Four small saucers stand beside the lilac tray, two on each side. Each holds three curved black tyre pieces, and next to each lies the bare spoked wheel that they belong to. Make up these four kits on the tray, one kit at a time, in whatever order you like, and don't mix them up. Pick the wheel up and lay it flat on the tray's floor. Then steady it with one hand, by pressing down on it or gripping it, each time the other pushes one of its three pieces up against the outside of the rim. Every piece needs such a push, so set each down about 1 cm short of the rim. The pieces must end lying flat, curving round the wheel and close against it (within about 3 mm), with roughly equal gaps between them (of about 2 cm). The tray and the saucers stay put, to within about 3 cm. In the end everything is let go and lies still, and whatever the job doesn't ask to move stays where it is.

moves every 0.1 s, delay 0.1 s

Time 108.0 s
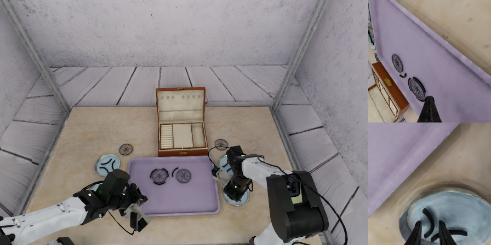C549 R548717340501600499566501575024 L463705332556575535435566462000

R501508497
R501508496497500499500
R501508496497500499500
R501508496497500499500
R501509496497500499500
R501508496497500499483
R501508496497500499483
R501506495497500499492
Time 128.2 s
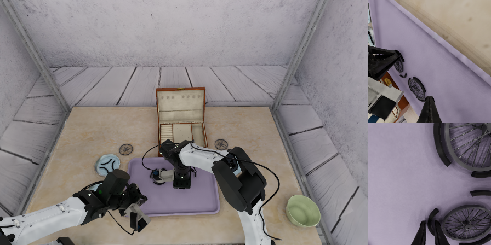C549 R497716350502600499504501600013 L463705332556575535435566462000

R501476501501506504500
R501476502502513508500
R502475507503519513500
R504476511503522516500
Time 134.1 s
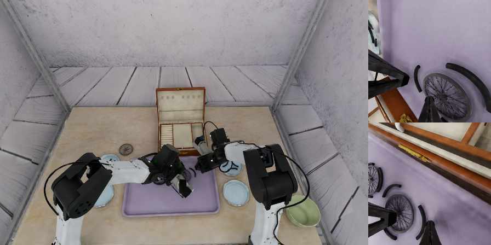C549 R512715371444582514574541553000 L500714364556575534435566461000

R500505499 L489515491497499504500
L486518489495500506500
R496496500501500499500 L487518489494500506500
R493492499502500499500 L484522486493500508500
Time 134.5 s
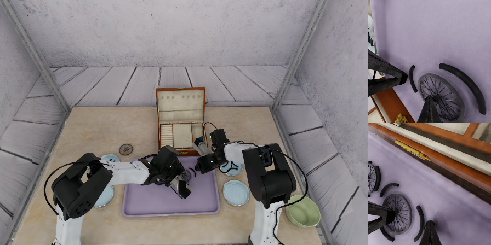C549 R512716371444582513573542554000 L499716363555576534435565461000

R490492498 L485521486493500508500
R488492497 L485521486493500508500
R488492496 L485521486493500508500
R489492496502502499500 L485521486493500508500
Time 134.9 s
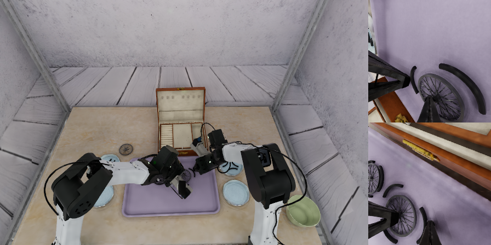C549 R509716370443581512572542555000 L499716363555576534435565461000

R491492497502503499500 L485521486493500508500
R492492498502503499500 L486521487494500507500
R494492499502503499500 L487519487494500507500
R493492498 L487519488494500507500
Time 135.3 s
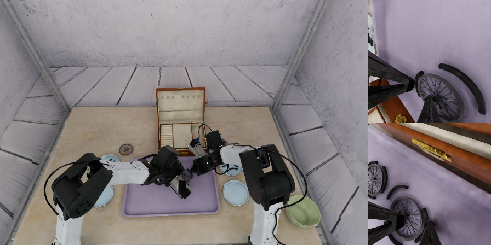C549 R507716369444582513573541555000 L499716363555576534435565461000

R497491502501501500500 L486519488494500507500
R501490506 L486519488494500507500
R503490506500500501500 L490513491496500505500
R505490507 L494507494498500502500
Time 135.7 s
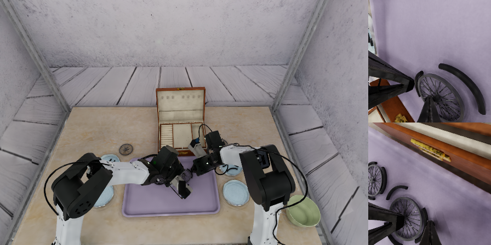C549 R507716369444582514573541554000 L499716363555576534435565461000

R506482508 L498501497500500500500
R506474508502500501500 L502495500502501498500
R503469506 L505490503503501497500
R501466503 L507486505504501495500
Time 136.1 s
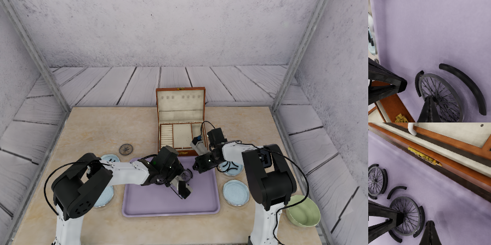C549 R509714371444582513573542554000 L499716363556576535435566461000

R501462503503499501500 L509480507505501494500
R502461503504499501500 L512475509506501492500
R506464502503500501500 L512469508506501493500
R508467500 L512464508506501493500
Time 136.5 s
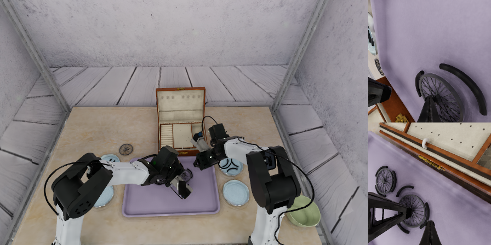C549 R510708371444581513573542554000 L500716363556575535435566461000

R510471499 L511457508506501493500
R510472498 L511451509506501493500
R499475497502494504500 L502451513504501496500
R487477496502489507500 L494453517502501499500
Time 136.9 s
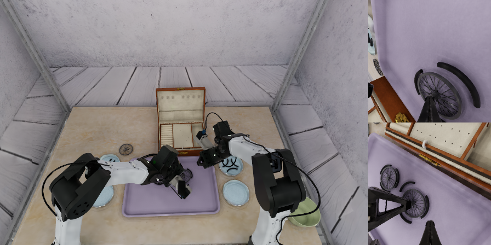C549 R513704370444582513573542554000 L499714362554577533434564460000

R475479494503486509500 L481461520500501502500
R469485491502486510500 L470469521499501503500
R468492488500487509500 L469475517499502502500
R465500488500487509500 L479485512501504499500
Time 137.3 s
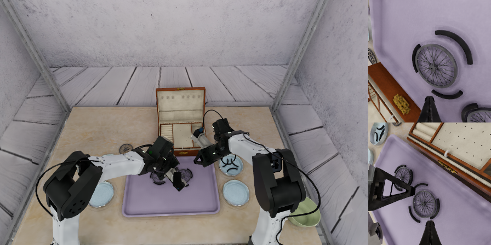C549 R508700369436577508563546562000 L490711367547583531431556455000

R466503491501488509500 L491491510503505496500
R468504494502489509500 L499494509505506493500
R477500497502493507500 L503493508505505493500
R485503499502496505500 L508492509506504492500
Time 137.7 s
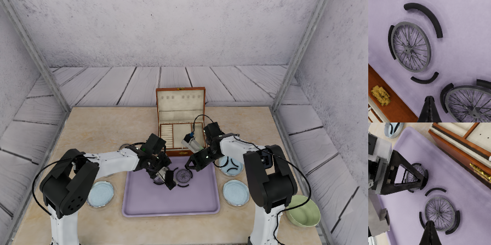C549 R499703365431572499552551568000 L482715368543586527428551453000

R491505500502498503500 L512491511506504492500
R493510499501499502500 L512493510506503492500
R494512497 L511494509505503493500
R493509498 L511493509505503493500
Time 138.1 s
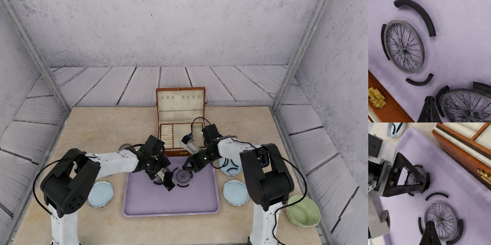C549 R498706365429570499550552570000 L482717368544585528428552454000

R493504499 L511490510505503493500
R494504499 L511489509505503493500
R495505498 L510488508505503493500
R496507497 L510488508504503493500
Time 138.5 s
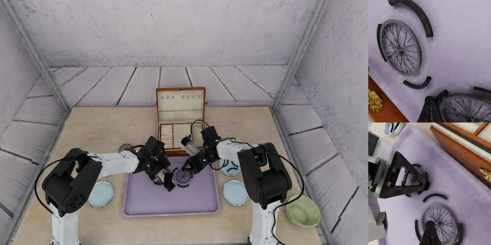C549 R497708365429570499549551571000 L482718368545585528428553455000

R496506497 L510488508504503494500
R496503497 L510488508504503494500
R496500498 L509488508504502495500
R496499498 L507490507504501496500
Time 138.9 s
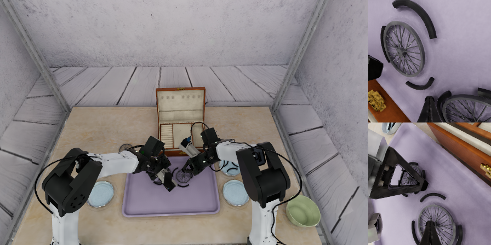C549 R497710365429570499549551571000 L483717368547584528429555456000

R496499497 L505491506503500497500
R496499497 L503493504
R497499497 L502495503
R498499498 L501495502
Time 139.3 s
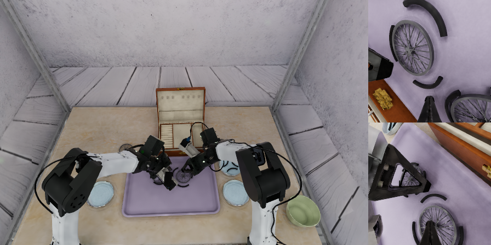C549 R496710365428570499549551571000 L484716370549582530430558458000

L500496502
L500496502
L500496501
L500496501
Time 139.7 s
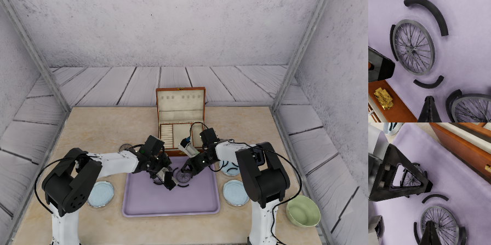C549 R496710365428570498549552570000 L484716370550581530430558458000

L500497501
L500497501
L500497501
L500497500
L500497500
L500498500
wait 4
R499505497 L499505501
R498511495 L498509502
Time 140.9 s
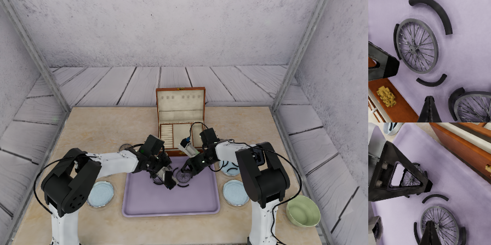C549 R496710365428570498549552570000 L485715370550581530430558458000

R498510497 L498512502
R499505501 L498514501
R499502505 L498515500
R500502505 L497516498
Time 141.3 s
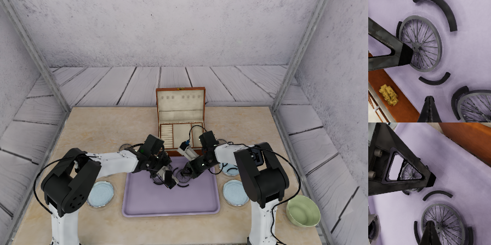C549 R496712362428570497549553570000 L485714371551580532431560459000

R500502504 L496518497
R501502503 L496518497497501502500
R504506502 L496519496497501502500
R507510499500500499500 L496519496497501502500
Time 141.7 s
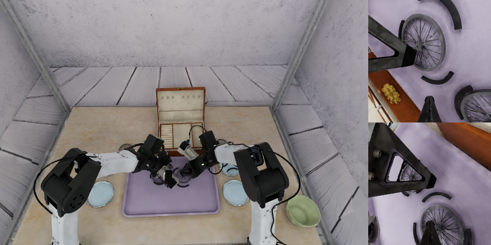C549 R496713363428570498548552570000 L485714372551580533432561459000

R509514498499501496500 L496517496497501502500
R511515497498502493500 L497513495
R513516498498502492500 L503503497500501501500
R515520496497502490500 L510496499
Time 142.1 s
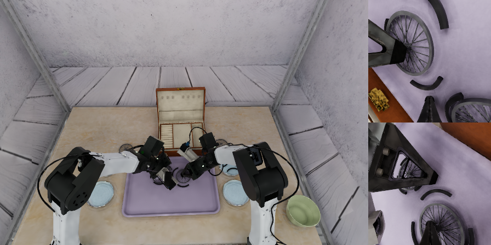C549 R496714362428570497548553570000 L484718371550581531431559458000

R515520496497502490500 L514494498502500499500
R514519496497502491500 L516493499
R514519496497502491500 L517493499
R514519496497502491500 L516493500
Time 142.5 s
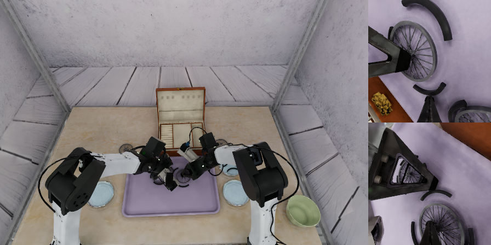C549 R496715362428570497548553570000 L487718370551581530430559459000

R514519496497502491500 L513494502
R514519496497502491500 L512494502502498500500
R514518496497502491500 L510494503502498500500
R513518496498502491500 L511494502
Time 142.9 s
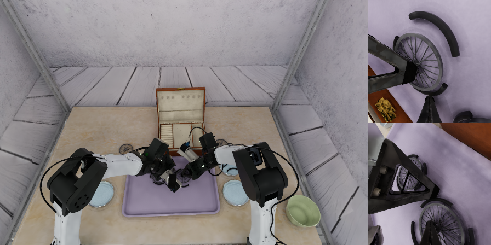C549 R496715362428570497548553570000 L489718369550581531430559459000

R513518496498502491500 L504493501501499499500
R514518496498502491500 L496492500499500499500
R514519496497502491500 L493492500
R514519496497502491500 L492492499
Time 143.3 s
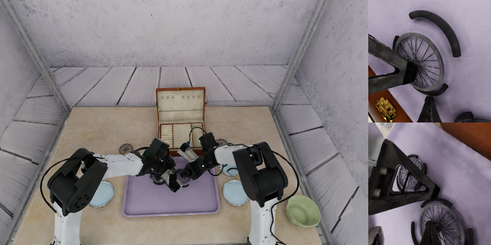C549 R496715362428570497548553570000 L489718369550581531430559459000

R514518496497502491500 L493482503500501499500
R514518496497502491500 L497471507502501498500
R513518496498502491500 L498464506502501498500
R513518497498502491500 L501458506503501497500
